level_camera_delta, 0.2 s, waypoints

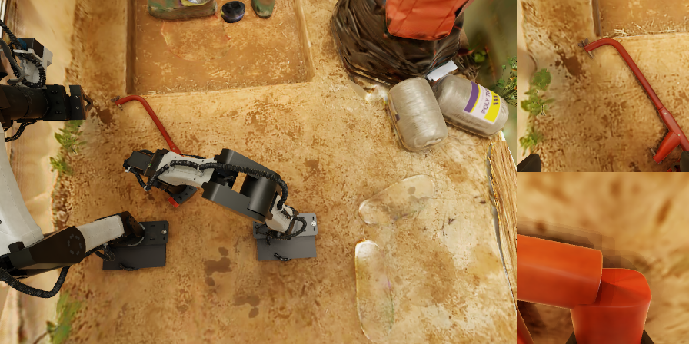R -213 828 143, -7 99 -10, 71 -3 -70, 35. L -408 541 292, -2 88 48, 100 0 4, 94. Camera 853, 3 97 25, 100 -3 0

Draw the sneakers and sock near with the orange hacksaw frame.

R530479527501488504465 L500500500
